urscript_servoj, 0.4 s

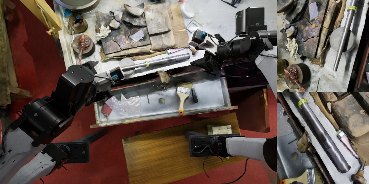R joints -1 96 73 -56 -34 -65, 340 -217 140, 17 56 -81, 93 -37 -6, 61. L joints -40 70 57 -36 -8 35, 277 111 195, 60 -30 -74, -79 -39 -47, 72. Camera 142 1 753, 12 -1 -99, -5 -100 0
servoj([-0.0097, 1.6699, 1.2768, -0.9800, -0.5974, -1.1285]) # right
rq_move(91) # right
servoj([-0.6958, 1.2185, 0.9925, -0.6276, -0.1465, 0.6107]) # left
rq_move(61) # left

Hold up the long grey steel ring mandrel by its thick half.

servoj([0.0573, 1.8704, 1.4008, -1.0243, -0.6991, -1.4003]) # right
rq_move(115) # right
servoj([-0.7868, 1.3342, 0.9662, -0.4276, -0.1483, 0.8054]) # left
rq_move(76) # left
